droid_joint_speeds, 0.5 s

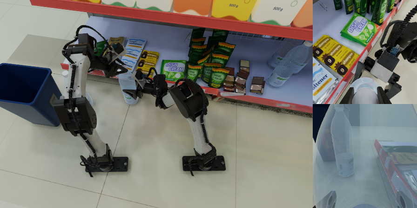R joints 32 123 57 66 -43 -1, 375 138 155, 26 97 0, 97 -26 2, 78. L joints 6 100 100 -72 52 68, 375 135 283, 26 -76 -59, -94 -33 0, 30. Camera -192 -19 961, 49 1 -87, -1 -100 -2

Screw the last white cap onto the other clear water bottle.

[0.00, -0.02, -0.01, -0.02, 0.01, -0.02, 0.61, 0.00, 0.00, 0.00, 0.00, 0.00, 0.00, 0.71]
